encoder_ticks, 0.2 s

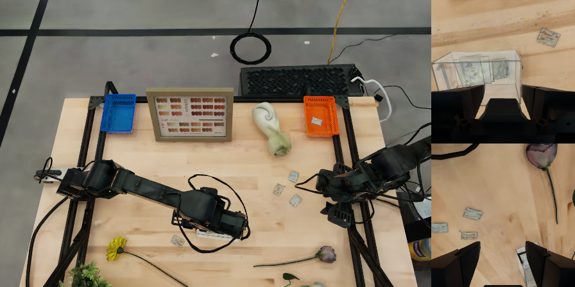R joints 24 46 45 -68 -1 45, -71 -308 165, -15 31 -94, -92 30 24, 49. L joints -14 131 117 -77 -4 -98, -117 33 105, 6 0 -100, 15 99 1, 48. Camera -275 -10 1047, 40 2 -91, 1 -100 -1
2326,2574,2565,1273,2037,2557,49,1884,3543,3385,1171,2003,938,48

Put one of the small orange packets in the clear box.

2326,2574,2565,1273,2036,2557,48,1873,3532,3366,1175,1990,935,60
